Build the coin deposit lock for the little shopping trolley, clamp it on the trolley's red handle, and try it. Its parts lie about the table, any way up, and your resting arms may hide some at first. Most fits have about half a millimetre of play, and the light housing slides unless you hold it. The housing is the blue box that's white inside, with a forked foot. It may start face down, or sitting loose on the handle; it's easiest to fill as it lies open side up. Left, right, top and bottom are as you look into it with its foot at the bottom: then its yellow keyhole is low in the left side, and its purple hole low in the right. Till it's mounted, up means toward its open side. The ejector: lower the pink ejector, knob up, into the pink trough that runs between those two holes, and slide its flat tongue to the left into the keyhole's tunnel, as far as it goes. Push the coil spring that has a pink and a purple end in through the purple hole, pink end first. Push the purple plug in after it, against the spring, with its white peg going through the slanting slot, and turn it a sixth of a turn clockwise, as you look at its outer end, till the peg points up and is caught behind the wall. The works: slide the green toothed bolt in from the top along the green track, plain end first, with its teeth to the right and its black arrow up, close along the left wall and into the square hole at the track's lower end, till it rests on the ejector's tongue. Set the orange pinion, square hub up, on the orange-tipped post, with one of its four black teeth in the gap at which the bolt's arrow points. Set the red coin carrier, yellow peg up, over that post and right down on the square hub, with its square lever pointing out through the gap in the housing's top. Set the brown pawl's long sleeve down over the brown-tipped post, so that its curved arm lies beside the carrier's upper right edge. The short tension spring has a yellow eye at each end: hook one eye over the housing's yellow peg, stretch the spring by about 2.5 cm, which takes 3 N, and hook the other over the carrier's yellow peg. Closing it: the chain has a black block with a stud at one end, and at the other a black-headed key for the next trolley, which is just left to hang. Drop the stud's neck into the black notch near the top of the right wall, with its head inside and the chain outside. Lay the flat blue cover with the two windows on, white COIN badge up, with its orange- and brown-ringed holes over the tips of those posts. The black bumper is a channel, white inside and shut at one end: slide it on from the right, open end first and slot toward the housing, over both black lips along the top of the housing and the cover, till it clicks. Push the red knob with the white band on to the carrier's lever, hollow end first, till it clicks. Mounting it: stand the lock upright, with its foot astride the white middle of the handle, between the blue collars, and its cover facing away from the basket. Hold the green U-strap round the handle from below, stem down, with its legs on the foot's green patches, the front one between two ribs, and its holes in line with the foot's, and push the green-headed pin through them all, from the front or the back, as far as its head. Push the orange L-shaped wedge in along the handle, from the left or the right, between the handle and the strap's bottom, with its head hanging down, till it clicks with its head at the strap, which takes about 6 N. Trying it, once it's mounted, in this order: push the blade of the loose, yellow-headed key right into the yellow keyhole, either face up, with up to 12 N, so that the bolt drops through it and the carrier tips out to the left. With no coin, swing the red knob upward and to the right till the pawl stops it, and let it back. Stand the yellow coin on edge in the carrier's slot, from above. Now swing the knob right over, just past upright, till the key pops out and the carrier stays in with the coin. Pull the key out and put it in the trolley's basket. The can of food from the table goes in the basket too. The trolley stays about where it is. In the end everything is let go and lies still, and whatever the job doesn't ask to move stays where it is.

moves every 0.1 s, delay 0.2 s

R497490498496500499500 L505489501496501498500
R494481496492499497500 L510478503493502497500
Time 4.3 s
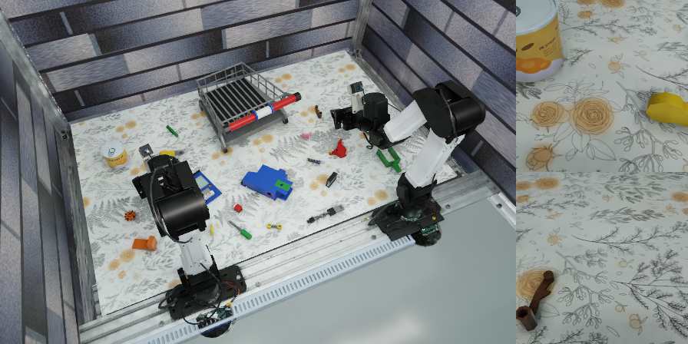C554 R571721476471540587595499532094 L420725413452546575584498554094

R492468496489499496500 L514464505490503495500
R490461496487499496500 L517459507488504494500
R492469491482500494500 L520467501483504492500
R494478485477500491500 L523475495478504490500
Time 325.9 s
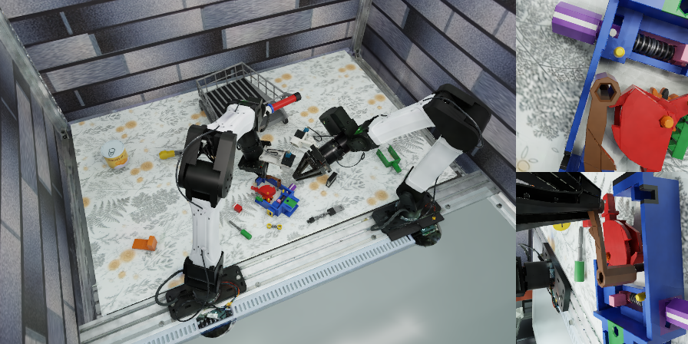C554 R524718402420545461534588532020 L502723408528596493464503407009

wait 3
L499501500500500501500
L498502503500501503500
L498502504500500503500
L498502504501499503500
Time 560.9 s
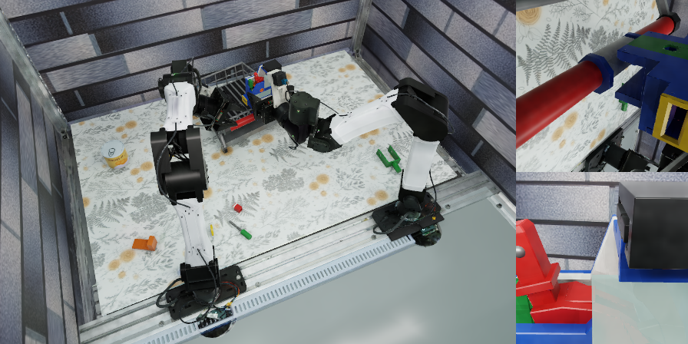C554 R500677451446499584584501554081 L486688433575559530551420531049

R502503500
R501503500
hold
hold
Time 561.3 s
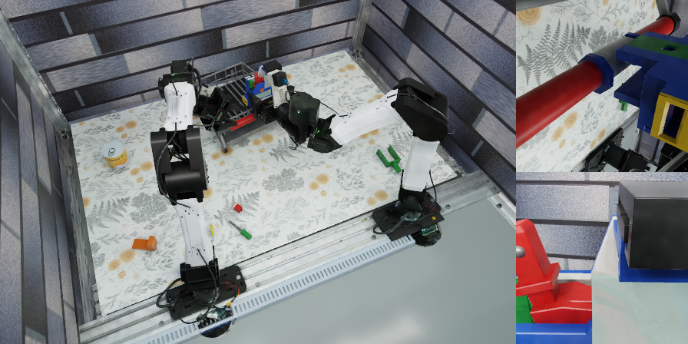C554 R500678451446500584584501554081 L486688433575559530551420531049

hold
R500501500
R500503500
R500505500
R500506499
R500507499
R500507499
R499505499
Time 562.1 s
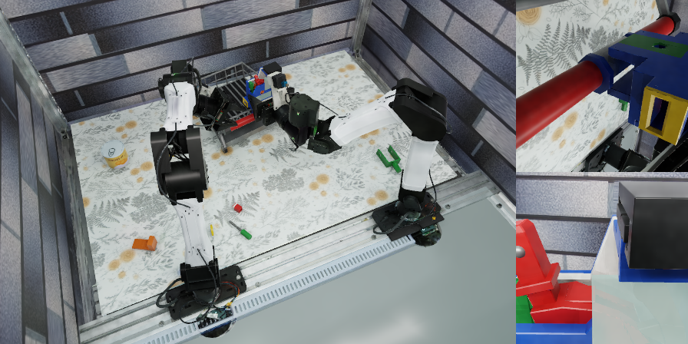C554 R501680451447500585585500553081 L486688433575559530551420531049

R499504499
R499502499
R499502499
R499502499
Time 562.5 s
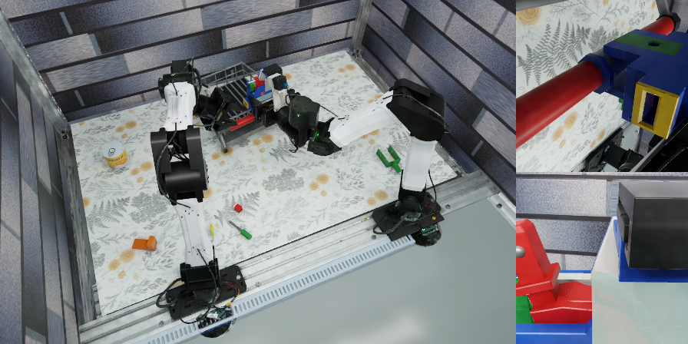C554 R501681451447500585585501553081 L486688433575559530551420531049

R499501499
R499502499
R499502499
R499502499
R499502499
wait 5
R499503499
R499505499
R499508499
R499511499
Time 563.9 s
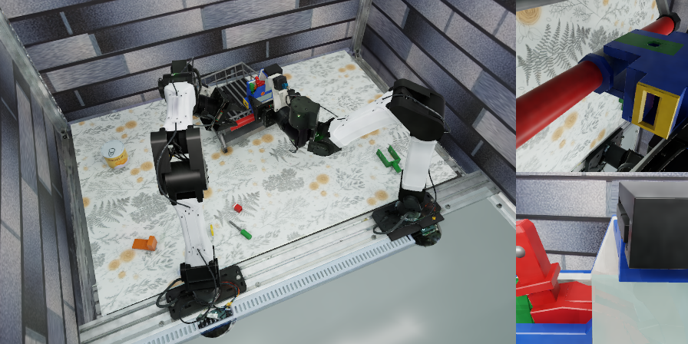C554 R501681451447499585585501553081 L486688433575559530551420531049

R498512499
R497512499498499497490
R497512500498499496490
R497513500498499496490
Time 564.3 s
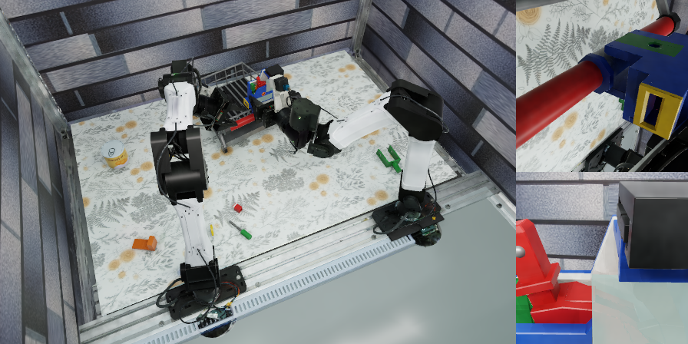C554 R501681451448497586586502552081 L486688433575559530551420531049

R497512500498499496490
R497512500498499496490
R497512500498499496490
R497512500498499496490
R497512500498499496490
R496511499498499496490
R496511499498499496490
R496510498498499496490
R495509498498499496490
R495509497498499496490
R494508497498499496490
R494508497498499496490
R493508496498498496490
R492508496498498496490
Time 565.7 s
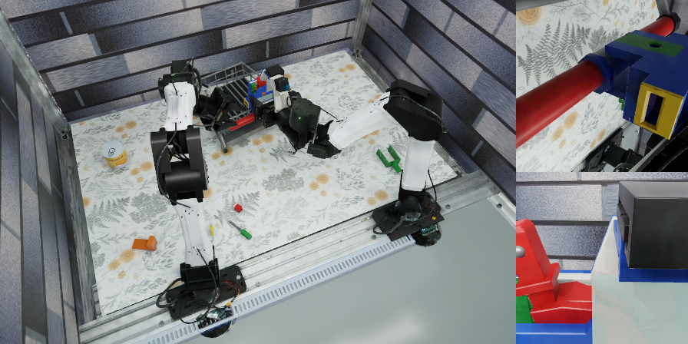C554 R501681451449497586586503551081 L486688433575559530551420531049

R492507495498498496490
R492508495498498496490
R492508496498497496490
R492507496499497496490
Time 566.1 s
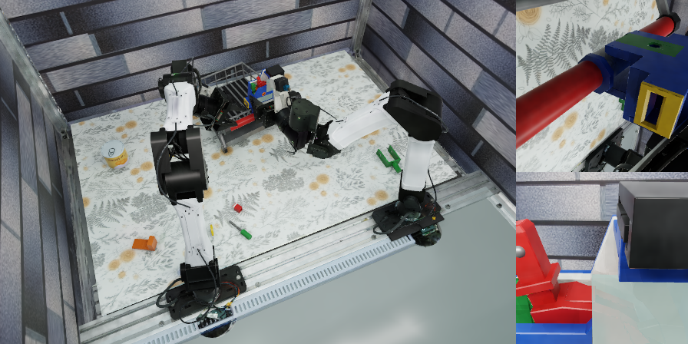C554 R501681451450497586586503550081 L486688433575559530551420531049

R492507495499497496490
R492507496499497496490
R492507496499497496490
R492507496499497496490
R492507496499497496490
R492507495499497496490
R492506496498497496490
R493505496498497496490
R493504495498497496490
R493503495498497496490
R493502495499497497490
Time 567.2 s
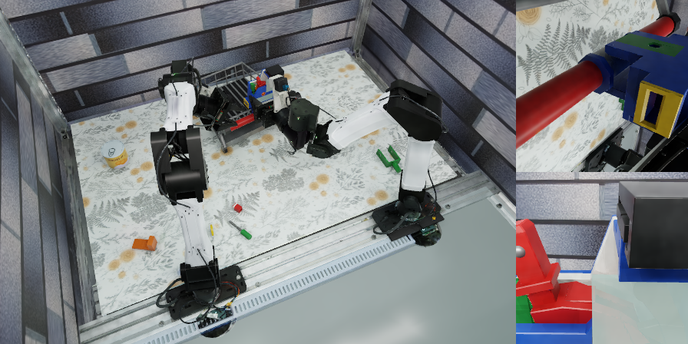C554 R501681451450498587587502550081 L486688433575559530551420531049

R494501495499497497490
R494500495499497497490
R494499495499497497490
R494499495499497497490
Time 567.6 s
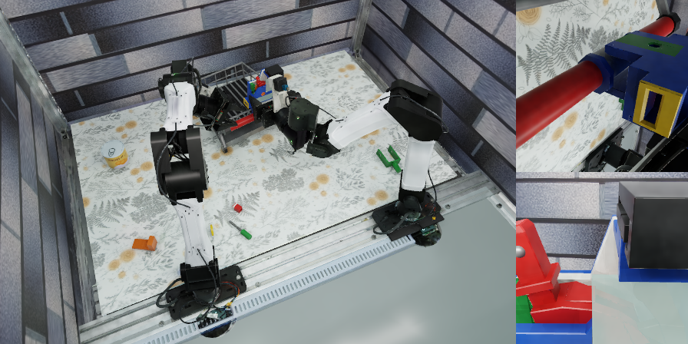C554 R501681451450498587587502550081 L486688433575559530551420531049

R495498495499497498490
R495496495499496499490
R495496495499497499490
R495496495499496499490
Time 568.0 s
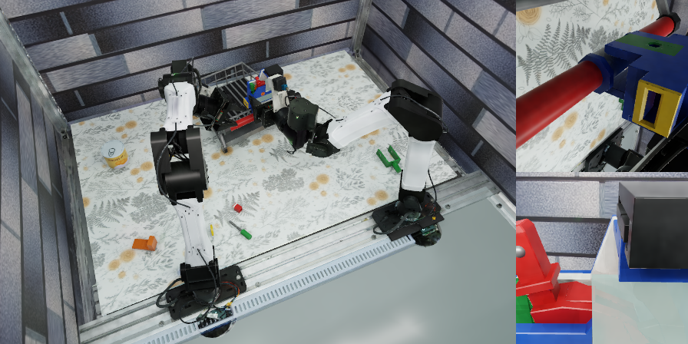C554 R501681451450499587587501550081 L486688433575559530551420531049

R495496495499496499490
R495496495499497499490
R495496495499496499490
R495496495499496499490
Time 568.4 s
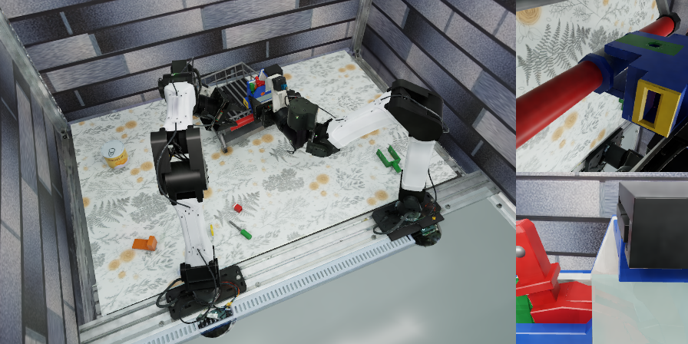C554 R501681451450499587587500550081 L486688433575559530551420531049

R496496494499496500490
R496496494499496500490
R496493495499496499490
R497490496498495498490
R498485497498495498490
R500480498499495499490
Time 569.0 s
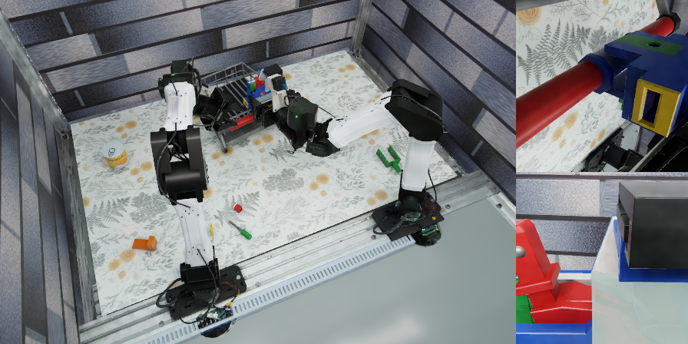C554 R501681451450500587587500550081 L486688433575559530551420531049

R501475498499496501490
R501469498500497503490
R502460498501498505490
R503453498502499508490
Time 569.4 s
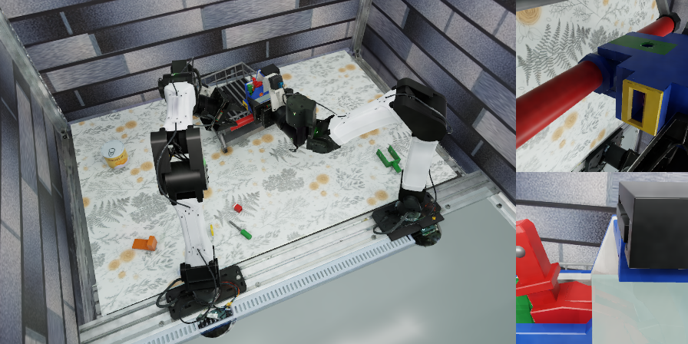C554 R500682451447506585585495553081 L486688433575559530551420531049

R504454498503499509490
R505454497503499511490
R506454497504500512490
R506454497504500513490
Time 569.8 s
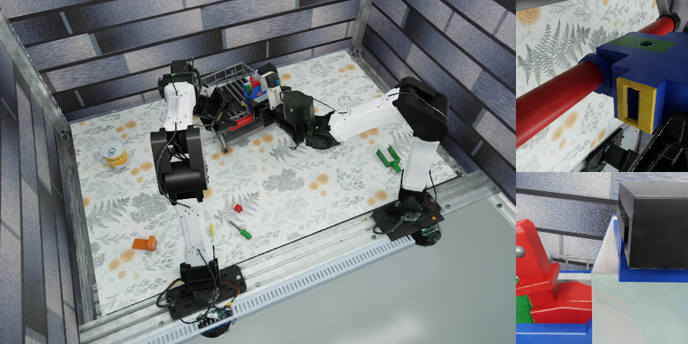C554 R499682451447510584584493553081 L486688433575559530551420531049

R506454497504500513490
R506454497504500513490
R506455497504500512490
R505461499504500511490
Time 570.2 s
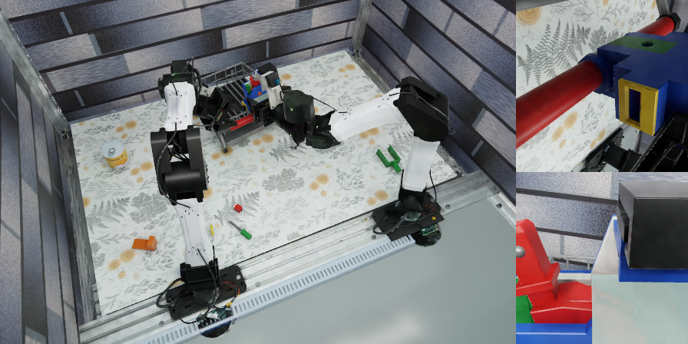C554 R499680451447509584584494554081 L486688433575559530551420531049

R503476501503501507490
R502494504501502503490
R501506504
R501508504
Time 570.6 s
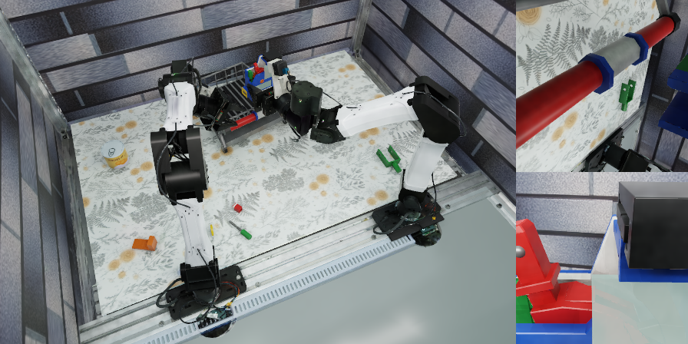C554 R500668450445500584584501555081 L486688433575559530551420531049

R500508503
R500508502
R499508502
R500507502
R500506501
R500504500
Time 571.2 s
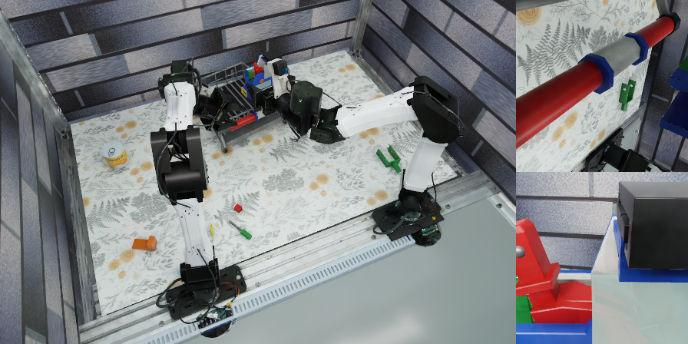C554 R500669450445500584584501555081 L486688433575559530551420531049

R501502500
R501502500
R501502500
R500502500
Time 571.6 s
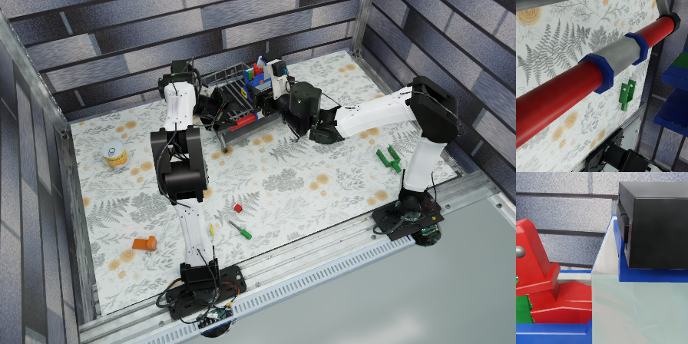C554 R500669450446501584584501554081 L486688433575559530551420531049

R500502500
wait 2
R500505500
R501508501500499501490
R501512501
R500514501
R500513501
R500510501
